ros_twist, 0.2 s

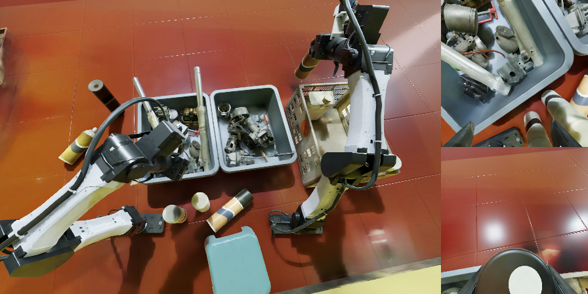R 553 -338 367, 84 -2 -54, -2 -100 1, 57. L 183 141 238, 28 -15 -95, -46 -89 0, 75. Camera 6 4 818, 37 -2 -93, 1 -100 2

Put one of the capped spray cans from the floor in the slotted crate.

right_twist: {linear: {x: -0.081, y: -0.023, z: 0.038}, angular: {x: -0.01, y: 0.02, z: -0.13}}
right_gripper: {position: 0.016}
left_twist: {linear: {x: -0.034, y: -0.069, z: -0.024}, angular: {x: 0.03, y: 0.04, z: -0.11}}
left_gripper: {position: 0.075}
